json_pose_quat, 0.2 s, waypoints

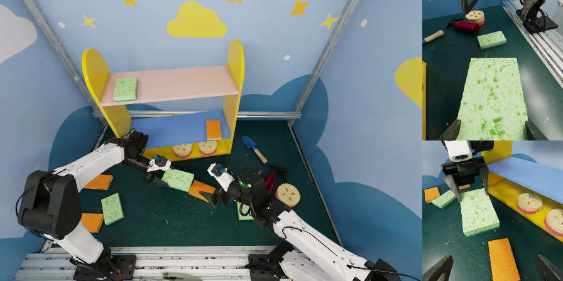R 241 -62 197, 49 78 -39, 85 -53 1, 92. L 283 94 157, -16 -82 -54, -97 23 -5, 61. Camera -51 -55 800, 63 -2 -78, -1 -100 2
{"right": {"position": [0.241, -0.062, 0.197], "rotation": [0.264, -0.729, -0.406, -0.484], "gripper": 0.092}, "left": {"position": [0.283, 0.094, 0.157], "rotation": [0.360, 0.537, -0.696, 0.314], "gripper": 0.061}}

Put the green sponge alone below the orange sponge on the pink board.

{"right": {"position": [0.229, -0.044, 0.194], "rotation": [0.362, -0.610, -0.506, -0.490]}, "left": {"position": [0.279, 0.090, 0.164], "rotation": [0.393, 0.523, -0.693, 0.305], "gripper": 0.054}}
